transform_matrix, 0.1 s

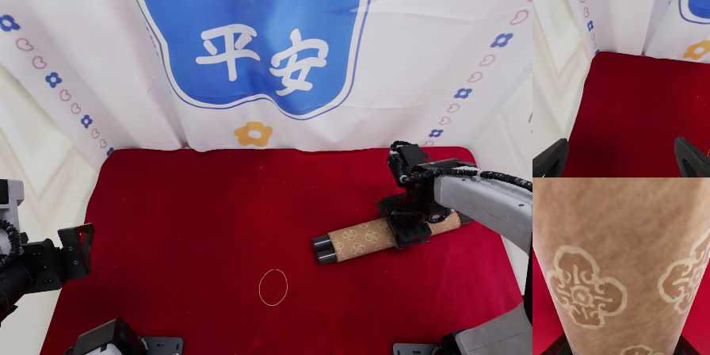R 268 -252 16, -1 0 -100, -96 -28 1, 65. L 149 339 301, 75 11 -65, 14 -99 1, 94. Camera 5 11 718, 50 5 -86, 3 -100 -4
right matrix: 0.283 -0.959 -0.011 0.268 -0.959 -0.283 -0.002 -0.252 -0.001 0.011 -1.000 0.016; gripper: 0.065
left matrix: 0.641 0.145 0.754 0.149 0.099 -0.989 0.106 0.339 0.761 0.006 -0.648 0.301; gripper: 0.094

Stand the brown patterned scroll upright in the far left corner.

right matrix: 0.301 -0.953 0.019 0.268 -0.953 -0.301 -0.013 -0.249 0.018 -0.014 -1.000 0.030; gripper: 0.050
left matrix: 0.639 0.149 0.755 0.149 0.102 -0.989 0.109 0.338 0.763 0.007 -0.647 0.302
